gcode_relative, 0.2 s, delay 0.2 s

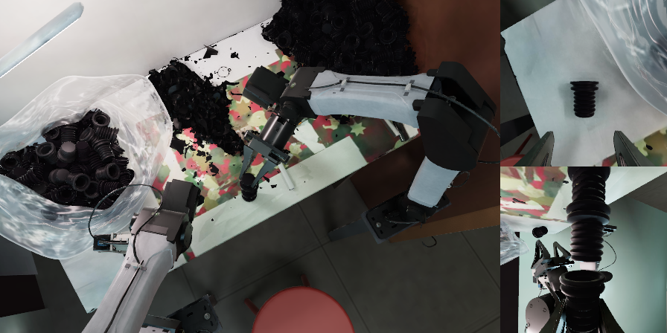R 210 14 130, -45 79 -43, -87 -50 -2, 29. L 191 274 62, 21 48 -85, 91 -41 0, 58. Camera 51 91 798, 26 -13 -96, -45 -89 0

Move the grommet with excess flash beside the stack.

T1 G91 G1 X0.0 Y0.0 Z0.0 A0.1 B-0.1 C-0.1 S23.6
T2 G91 G1 X0.0 Y0.0 Z0.0 A0.0 B0.0 C0.0 S57.9
